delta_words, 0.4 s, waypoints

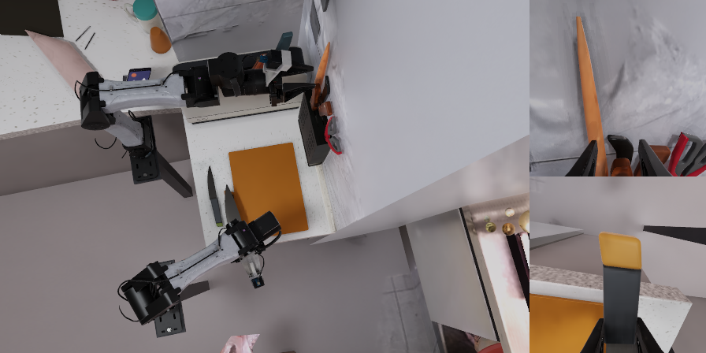R -54 1311 50, 1 100 -8, -94 -1 -35, 29. L 99 948 416, 100 -3 8, 8 -2 -100, 39. Camera 1382, 0 98 20, 100 0 0

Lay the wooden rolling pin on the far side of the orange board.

R right 47 away 63 tipaway 1 cw 2 close 29 L left 6 up 5 away 14 ccw 4 tipright 1 open 1
